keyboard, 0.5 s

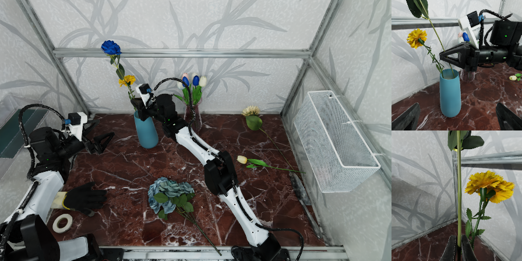R -261 594 653, -85 -3 52, 52 5 85, 4. L -343 586 494, 65 10 76, 76 -2 -65, 95. Camera 885, 0 77 64, 100 0 0

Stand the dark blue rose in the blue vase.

R> a1 f18 w1 k1 q1 l2 x3
